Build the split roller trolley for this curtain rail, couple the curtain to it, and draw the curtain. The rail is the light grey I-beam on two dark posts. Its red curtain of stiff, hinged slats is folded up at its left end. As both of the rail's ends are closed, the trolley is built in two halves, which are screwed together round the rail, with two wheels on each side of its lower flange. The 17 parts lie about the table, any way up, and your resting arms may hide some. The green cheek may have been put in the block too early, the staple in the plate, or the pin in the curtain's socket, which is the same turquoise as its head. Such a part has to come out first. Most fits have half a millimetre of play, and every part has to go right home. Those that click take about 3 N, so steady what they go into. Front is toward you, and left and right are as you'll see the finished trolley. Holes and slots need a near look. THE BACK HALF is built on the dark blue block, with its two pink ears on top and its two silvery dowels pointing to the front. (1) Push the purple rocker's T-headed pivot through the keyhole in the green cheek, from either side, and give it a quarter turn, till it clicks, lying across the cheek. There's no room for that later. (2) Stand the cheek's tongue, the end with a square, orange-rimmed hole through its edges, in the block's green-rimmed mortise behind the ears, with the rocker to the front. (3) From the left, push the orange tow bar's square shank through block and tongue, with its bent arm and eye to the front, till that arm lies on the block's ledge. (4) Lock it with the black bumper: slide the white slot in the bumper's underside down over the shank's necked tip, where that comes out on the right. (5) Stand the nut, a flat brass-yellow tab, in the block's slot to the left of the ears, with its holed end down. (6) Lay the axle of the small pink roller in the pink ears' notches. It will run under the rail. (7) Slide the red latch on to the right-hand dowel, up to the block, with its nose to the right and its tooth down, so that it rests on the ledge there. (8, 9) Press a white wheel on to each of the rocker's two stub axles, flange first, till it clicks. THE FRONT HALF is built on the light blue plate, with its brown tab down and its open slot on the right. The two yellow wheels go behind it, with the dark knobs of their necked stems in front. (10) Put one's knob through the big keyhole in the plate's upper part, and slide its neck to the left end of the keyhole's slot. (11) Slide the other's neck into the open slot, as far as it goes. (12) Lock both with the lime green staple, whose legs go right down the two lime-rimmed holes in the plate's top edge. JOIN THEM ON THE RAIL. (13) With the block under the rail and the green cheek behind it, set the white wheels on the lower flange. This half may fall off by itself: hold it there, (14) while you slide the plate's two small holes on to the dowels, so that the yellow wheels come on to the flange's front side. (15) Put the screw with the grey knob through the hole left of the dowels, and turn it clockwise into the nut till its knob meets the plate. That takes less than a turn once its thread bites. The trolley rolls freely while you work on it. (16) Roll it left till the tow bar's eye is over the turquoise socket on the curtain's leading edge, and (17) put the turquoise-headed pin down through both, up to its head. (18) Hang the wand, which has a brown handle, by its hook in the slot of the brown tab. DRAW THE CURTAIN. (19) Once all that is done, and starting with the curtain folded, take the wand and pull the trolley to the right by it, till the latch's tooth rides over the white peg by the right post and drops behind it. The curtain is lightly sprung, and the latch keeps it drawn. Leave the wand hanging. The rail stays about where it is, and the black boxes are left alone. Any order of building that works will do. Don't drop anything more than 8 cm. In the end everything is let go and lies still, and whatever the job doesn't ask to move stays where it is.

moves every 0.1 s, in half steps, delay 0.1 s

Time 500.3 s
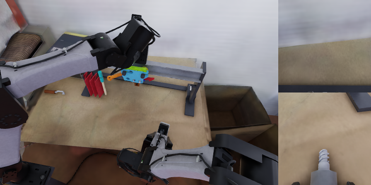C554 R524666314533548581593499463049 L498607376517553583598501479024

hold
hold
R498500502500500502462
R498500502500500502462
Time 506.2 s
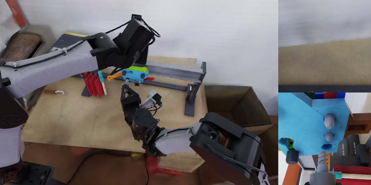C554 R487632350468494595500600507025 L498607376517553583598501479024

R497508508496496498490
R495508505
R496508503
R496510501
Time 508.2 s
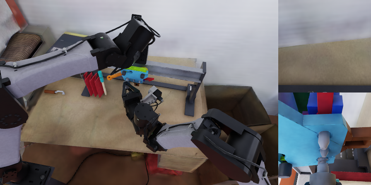C554 R487633354466496594501600505025 L498607376517553583598501479024

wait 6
R501502506498502500490
R502504512
R502502518496504500490
R502498520
R507498521496504501490
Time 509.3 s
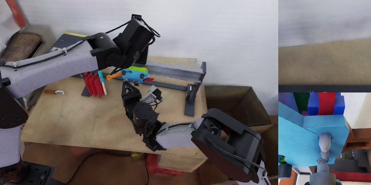C554 R487633355467497594502600504025 L498607376517553583598501479024

R512498518498506504490
R512498514500506504490
R512498514500506504490
R513498512500506502490
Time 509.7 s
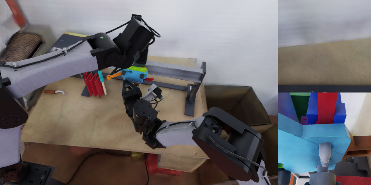C554 R487633356467498595502600503025 L498607376517553583598501479024

R511496511500506502490
R511498511
R511496511
R511496511
R511496509
R509498509
R505498505
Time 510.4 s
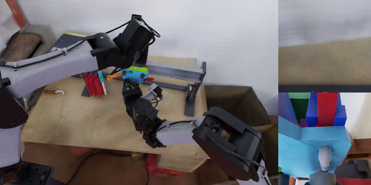C554 R488633357468498595502600503025 L498607376517553583598501479024

R504498502
R504498500
R504498500
R504498500
R504498500
R504498500
R504498500
R504498500
R504498500
R504498502
R504498500
R504498500
R504498500
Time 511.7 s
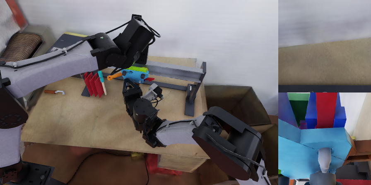C554 R488633357469498595502600503025 L499607376517553583598501479024

hold
R504498502
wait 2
R502498500500500502525
R502498500500500502525
R498498500500498500518
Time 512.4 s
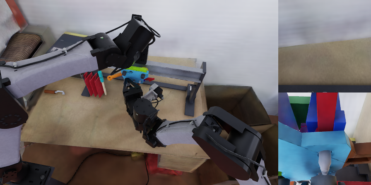C554 R490633359473497596501600503049 L499607376517553583598501479024

R487500492500492500500
R483502490500490500500
R483502492500492500500
R488500486500492500500
R492498481502494500500
R504500470503498492500
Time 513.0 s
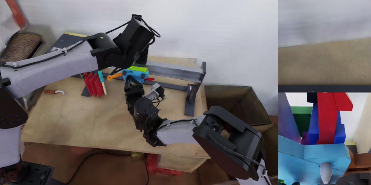C554 R491632359473497596500600503049 L499607376517553583598501479024

R511504457504500484500
R509508461512510439500
R505492472522518400500
R504476484530524373500
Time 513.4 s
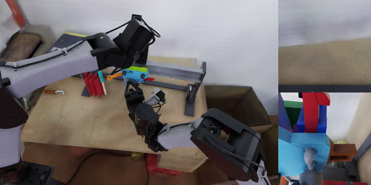C554 R491636354475499597527596508049 L499607376517553583598501479024

R501476490530528355500
R499480494527528346500
R501492494522530337500
R501512494513530330500
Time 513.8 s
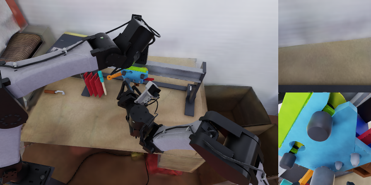C554 R491630353485495599574565515049 L499607376517553583598501479024

R501526494507532328500
R499532494500532325500
R499534492496532324500
R499532492492530324500
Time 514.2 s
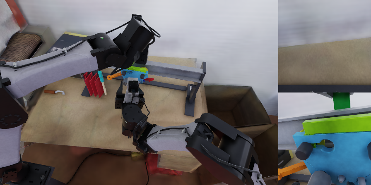C554 R490630353498496600599487502049 L499607376517553583598501479024

R499528492488530323500
R499530492481528324500
R499528492477528324500
R497526492473528325500
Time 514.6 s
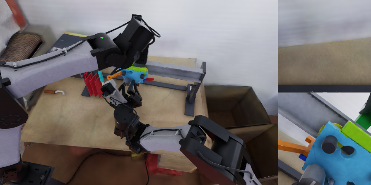C554 R490630353509497600562422492049 L499607376517553583598501479024

R497526492469528325500
R493524491468524337500
R489522491467520347500
R489520491474514388500
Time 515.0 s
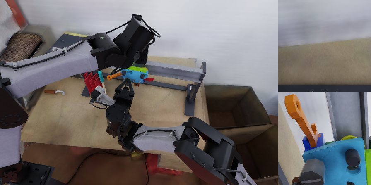C554 R488630353519498598497400498049 L499607376517553583598501479024

R493520491479508427500
R497522492486504454500
R497522494490502470500
R495518493491502479500
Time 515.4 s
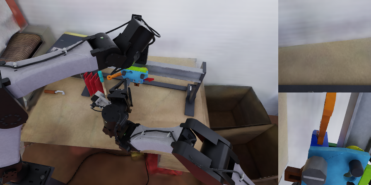C554 R488631353521499598478403503049 L499607376517553583598501479024

R495518493492502483500
R495516495494500487500
R494512497497500492500
R498510500
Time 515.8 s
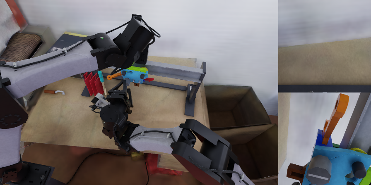C554 R488632352522500598472404506049 L499607376517553583598501479024

R500504500
hold
R500496500
R500496500
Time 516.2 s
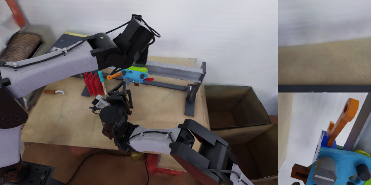C554 R488633352522500598471405507049 L498607376517553583598501479024

R500496500
R500496500
R500496500
R500496500
R500496500
R500496500
R500496500
R500496500
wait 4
R500498514
R503500527500498500500
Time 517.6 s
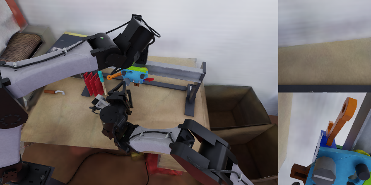C554 R487633352522500598471404506049 L498607376517553583598501479024

R504502533
R506512535
R508518533497500496500
R504518531497498496500
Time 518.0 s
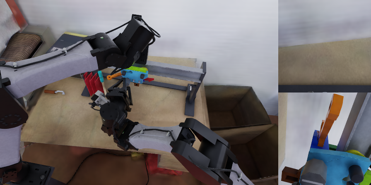C554 R488630355523499597474403505049 L498607376517553583598501479024

R503518525495496493500
R505518523495496493500
R505518523497496494500
R505518523497496496500
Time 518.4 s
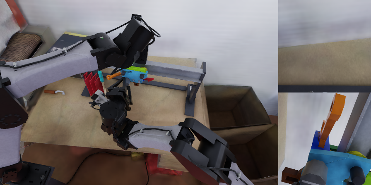C554 R488631355523499597474404505049 L498607376517553583598501479024

R505518523497496496500
R505516521497496496500
R504514517
R492508499
R485504488
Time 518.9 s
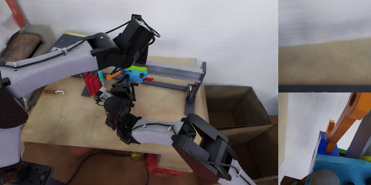C554 R491632360524500597472404507049 L498607376517553583598502479024

R485504488
R489500489
R493498491
R497496494
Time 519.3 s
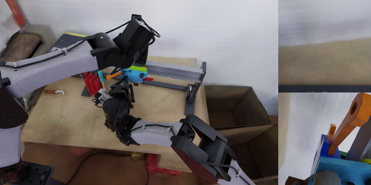C554 R489633358522500598472404507049 L498607376517553583598502479024

R502496498
R504496500
R504496500
R504496500
R504496500
R504496500
R504496500
R504496500
R502496500
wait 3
R502498500500502500495
R502496500500500500495
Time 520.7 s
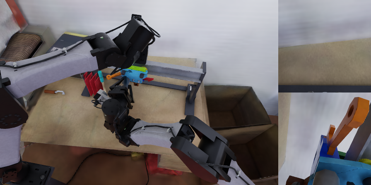C554 R488633358522500598472404507046 L498607376517553583598502479024

R502498500500502500492
R502498500500500500492
R502498500500500500492
R502498500500500500492
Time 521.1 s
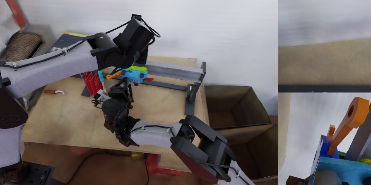C554 R488633358522500598472404507036 L498607376517553583598502479024

R500498500500500500492
R500498500500500500492
R500498500500500500492
R500500500500500500492
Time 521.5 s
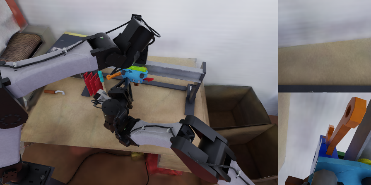C554 R488633358522500598472404506028 L498607376517553583598501479024

R500500500500500498495
R500500500500500500495
R500500500500500500506
hold
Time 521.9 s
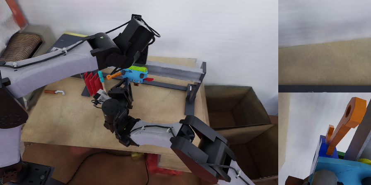C554 R488633358522500598472404506028 L498607376517553583598501479024

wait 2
R500500500508500533500
R502500502516500568500
R501500504522500599500
R501500506526500616500
R501500508527500622500
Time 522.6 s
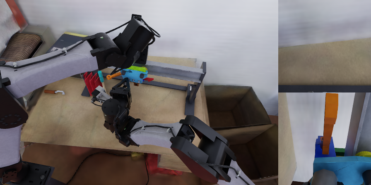C554 R488633358522500598515401497028 L498607376517553583598501479024

R501500510529500626500
R501500512529500626500
R502500514528500628500
R502500514528500628500
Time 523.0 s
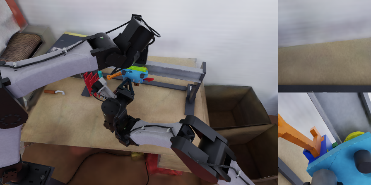C554 R488633358522501598567427486028 L498607376517553583598501479024

R502500514530498631500
R502500516530500631500
R502500516530500631500
R504500519530500631500
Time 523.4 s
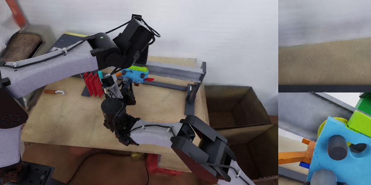C554 R488633359522501598596481479027 L499607376518553583598501479024

R506502519530500631500
R506500519530500631500
R506502517530500631500
R506502517530500629500
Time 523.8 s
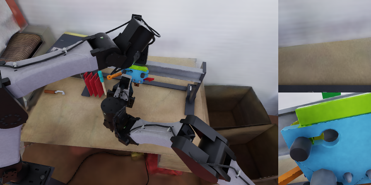C554 R488633359521501598588542480027 L499607376518553583598501479024

R508502519528500628500
R508502519528500628500
R508502519528500628500
R508502519528500628500
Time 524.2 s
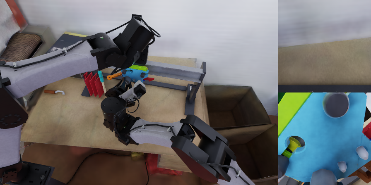C554 R488633359521500598554583488027 L499607376518553583598501479024

R508504519528500628500
R508504519528500628500
R508504519529500626500
R508504519521500591500
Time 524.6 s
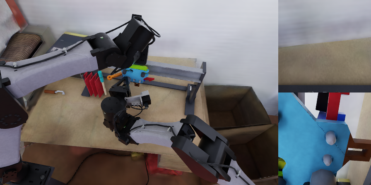C554 R488632359521500598490599502027 L499607376518553583598501479024

R508506517513500558500
R508506517506500531500
R508508517504500517500
R500500500500500500500
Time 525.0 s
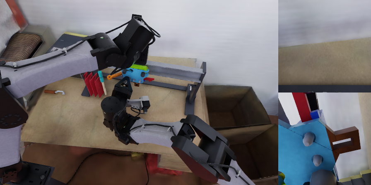C554 R488632359521500598473596506027 L499607376518553583598501479024

R500500500500500500500
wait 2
R500500500501500506500
R500500500502500514500
R500500500505500523500
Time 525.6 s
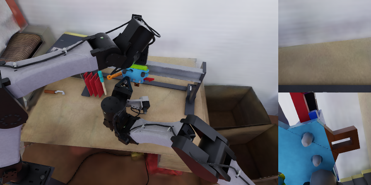C554 R488632359521500598470595507027 L499607376518553583598501479024

R500500500505500527500
R502502500507500527500
R502502502506500529500
R500502500504500521500
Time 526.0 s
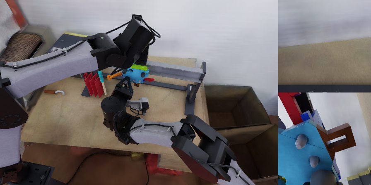C554 R488632359521500598460591509027 L499607376518553583598501478024

R502502500502500514500
R502502500501500506500
hold
hold
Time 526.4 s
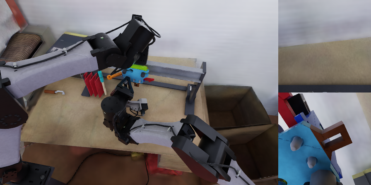C554 R488632359521500598454588510027 L499607376518553583598501478024

hold
R502502500500500500523
R502502500500500500523
R500502500500500498514
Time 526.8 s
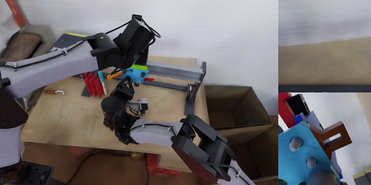C554 R488632360522500598453588511049 L499607376518553583598501478024

hold
R496502498
R496504498
R497504492
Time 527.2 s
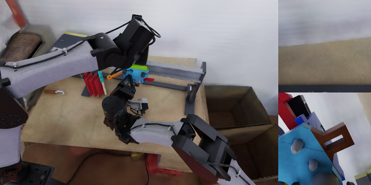C554 R488631360522500598453587511049 L499607376518553583598501478024

R498504488498500498500
R497504477
R496504469
R489500458
